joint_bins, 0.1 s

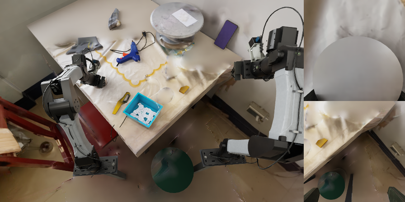R joints -14 76 99 -85 -6 -11, 270 -361 316, 48 -1 -88, -3 -100 0, 92. L joints 7 122 87 -35 10 25, 474 336 30, 35 -14 -93, -34 -94 1, 92. Camera -121 28 870, 47 -1 -88, -7 -100 -2

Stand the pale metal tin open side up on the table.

128 128 128 128 128 128 255 128 128 128 128 128 128 244
